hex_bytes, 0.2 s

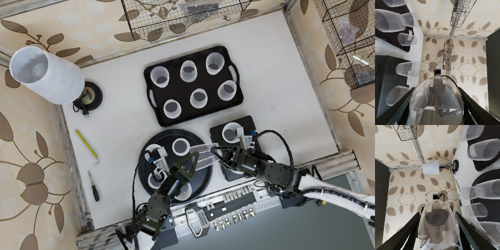R 85 714 -4, -93 7 37, 3 99 -11, 64. L 21 711 -20, 62 7 78, 1 -100 8, 76. Camera 974, 0 99 11, 100 0 0

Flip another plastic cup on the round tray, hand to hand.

8048007FF800800800C0D7FA81A8017F97F580E006
